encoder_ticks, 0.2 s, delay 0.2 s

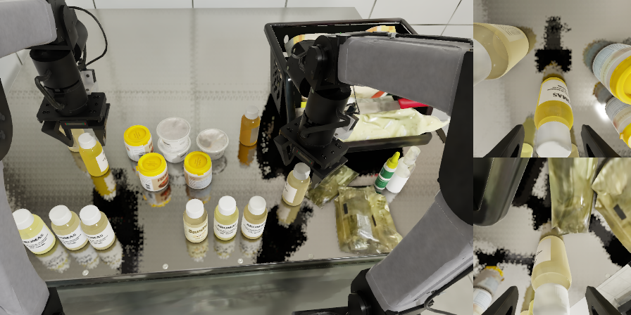R joints 10 91 65 -64 0 66, 265 -177 92, -1 1 -100, -82 -57 1, 66. L joints -1 111 89 -68 1 0, 365 228 91, -1 0 -100, -1 -100 0, 57. Camera -98 16 580, 63 -12 -77, -11 -99 6
2163,3087,2792,1318,2051,2795,66,2040,3315,3064,1277,2057,2044,57

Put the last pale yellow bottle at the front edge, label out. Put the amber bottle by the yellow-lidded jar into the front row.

2163,3087,2791,1322,2051,2795,62,2040,3315,3063,1279,2057,2044,54
